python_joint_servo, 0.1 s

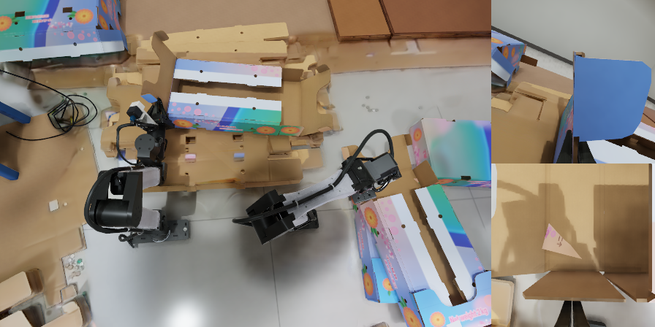R joints -70 54 49 -59 5 10, 64 -444 163, 7 -45 -89, -99 -15 0, 0. L joints -7 84 19 74 -2 -24, 388 192 232, 98 -7 16, -13 -90 41, 3. Camera -151 -29 1017, 36 -6 -93, -8 -100 3
right.servo_j([-1.220, 0.949, 0.854, -1.022, 0.092, 0.179])
right.gripper.move(0.000)
left.servo_j([-0.115, 1.470, 0.326, 1.299, -0.036, -0.423])
left.gripper.move(0.003)

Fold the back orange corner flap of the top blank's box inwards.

right.servo_j([-1.228, 0.947, 0.849, -1.008, 0.087, 0.173])
left.gripper.move(0.000)
